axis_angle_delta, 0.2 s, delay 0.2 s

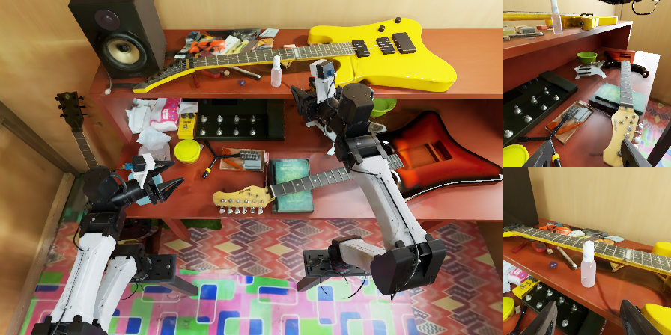R 385 -188 381, 88 46 -13, 46 -88 3, 56. L 214 165 242, 50 -86 -12, -86 -50 1, 61. Camera -148 -45 931, 47 0 -88, -3 -100 -1

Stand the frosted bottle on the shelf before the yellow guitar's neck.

done
